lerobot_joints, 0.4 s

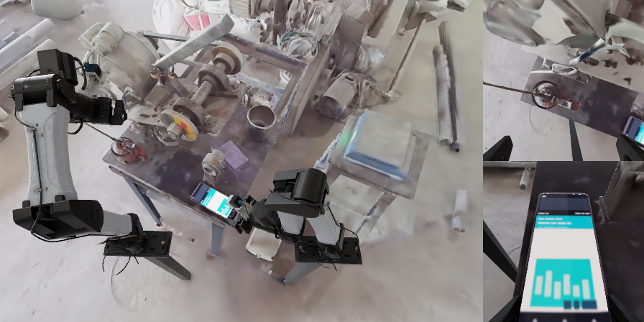R joints 72 116 10 79 8 2, 127 8 4, 40 80 -45, 90 -44 3, 76. L joints 13 76 99 -83 7 12, 278 354 324, 50 1 -86, -1 -100 -2, 95. Camera -194 -44 892, 51 2 -86, 3 -100 -1
{"right_j1.pos": 72.1, "right_j2.pos": 116.4, "right_j3.pos": 10.0, "right_j4.pos": 79.3, "right_j5.pos": 7.9, "right_j6.pos": 1.7, "right_grip.pos": 80, "left_j1.pos": 13.4, "left_j2.pos": 76.4, "left_j3.pos": 98.7, "left_j4.pos": -82.8, "left_j5.pos": 6.5, "left_j6.pos": 12.4, "left_grip.pos": 100}

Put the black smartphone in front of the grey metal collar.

{"right_j1.pos": 71.8, "right_j2.pos": 117.8, "right_j3.pos": 10.8, "right_j4.pos": 79.4, "right_j5.pos": 5.7, "right_j6.pos": 0.4, "right_grip.pos": 37, "left_j1.pos": 13.4, "left_j2.pos": 76.4, "left_j3.pos": 98.7, "left_j4.pos": -82.8, "left_j5.pos": 6.5, "left_j6.pos": 12.4, "left_grip.pos": 100}
